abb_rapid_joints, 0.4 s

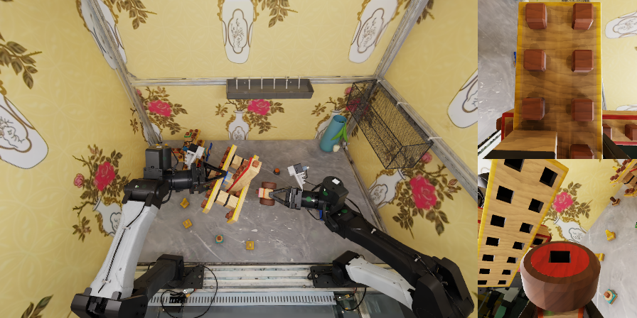R joints 28 56 30 23 -51 51, 205 -49 283, 19 98 -5, 58 -15 -80, 30. L joints -7 59 69 -47 64 -38, 213 126 376, 24 -93 -26, -23 -32 92, 63. Camera -141 58 882, 65 1 -76, 0 -100 -2
T_ROB_R: MoveAbsJ [27.7,56.4,29.7,23.0,-51.2,50.7], vmax, fine, tool0;
T_ROB_R: g_MoveTo 30.3;
T_ROB_L: MoveAbsJ [-7.3,58.8,69.5,-47.3,64.1,-38.3], vmax, fine, tool0;
T_ROB_L: g_MoveTo 63.2;

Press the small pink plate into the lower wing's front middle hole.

T_ROB_R: MoveAbsJ [42.4,54.8,14.8,59.5,-31.4,75.1], vmax, fine, tool0;
T_ROB_R: g_MoveTo 0.0;
T_ROB_L: MoveAbsJ [-7.0,56.6,70.9,-43.3,67.8,-38.6], vmax, fine, tool0;
T_ROB_L: g_MoveTo 21.9;
